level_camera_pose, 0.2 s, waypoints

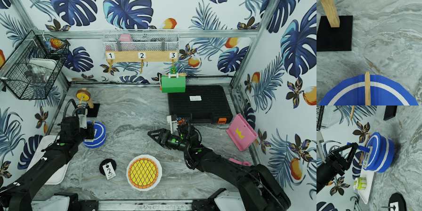R -26 711 397, -88 23 41, 33 93 18, 47. L -343 750 476, 1 58 81, 100 1 -2, 30. Camera 898, 0 78 63, 100 0 0
R494678349412523541533593518047 L414688369501558581600501498030

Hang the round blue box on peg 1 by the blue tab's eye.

R494678349412523541533593519048 L420673378499552585600500501023
